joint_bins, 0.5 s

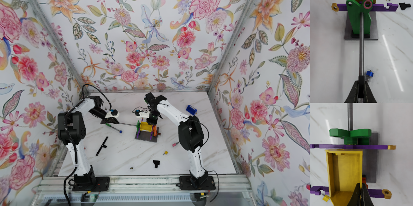R joints 34 119 105 -67 -13 -44, 340 -29 125, 0 27 -96, 98 -18 -5, 3. L joints 3 121 94 -75 43 108, 363 209 102, -13 -69 -71, -98 18 1, 9. Camera -120 -61 901, 64 0 -77, -1 -100 0

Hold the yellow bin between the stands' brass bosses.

128 128 128 128 128 128 0 124 125 124 133 129 122 0
